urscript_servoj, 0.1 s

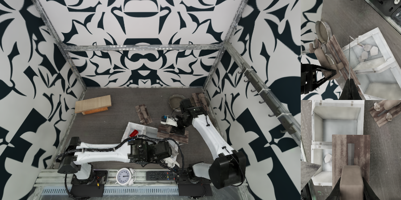R joints 13 74 65 -69 -23 -61, 227 -185 174, 10 42 -90, 97 -23 0, 28. L joints -85 100 87 -42 -21 65, 103 -141 205, 40 -50 -77, -47 61 -64, 2. Camera -121 -54 897, 63 0 -78, -1 -100 0
servoj([0.2248, 1.2966, 1.1298, -1.1978, -0.3970, -1.0728]) # right
rq_move(179) # right
servoj([-1.4895, 1.7473, 1.5224, -0.7392, -0.3583, 1.1260]) # left
rq_move(250) # left

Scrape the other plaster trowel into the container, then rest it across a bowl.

servoj([0.2220, 1.3022, 1.1383, -1.1979, -0.3909, -1.0694]) # right
rq_move(255) # right
servoj([-1.4853, 1.7442, 1.5150, -0.7371, -0.3523, 1.1214]) # left
rq_move(255) # left
